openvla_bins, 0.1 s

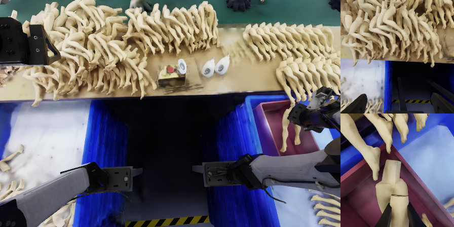R 496 17 590, 30 2 95, 84 47 -27, 20. L -292 -123 318, -5 -13 99, 100 -7 4, 92. Camera 571, 2 -32 -95

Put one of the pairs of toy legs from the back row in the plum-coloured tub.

126 130 135 127 127 128 23 128 128 128 128 128 128 255
